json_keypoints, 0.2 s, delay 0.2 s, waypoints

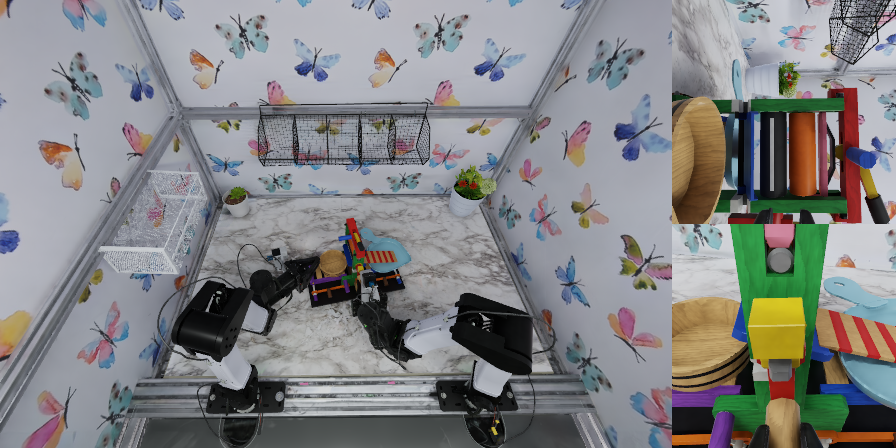R 284 -13 99, 95 19 -25, 20 -98 0, 16. L 331 127 151, 66 -75 -1, 0 0 100, 15. Camera -117 68 881, 63 0 -78, -1 -100 0
{"right": {"points": [169.8, -35.6, 129.3, 280.0, 5.2, 98.9, 287.1, -30.4, 98.8]}, "left": {"points": [251.4, 216.7, 151.2, 330.7, 126.5, 168.0, 330.6, 126.7, 133.3]}}

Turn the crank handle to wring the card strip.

{"right": {"points": [168.9, -36.2, 128.7, 277.2, 14.0, 98.9, 288.1, -38.9, 98.3]}, "left": {"points": [250.8, 216.2, 151.6, 330.3, 126.2, 168.9, 330.2, 126.3, 133.4]}}
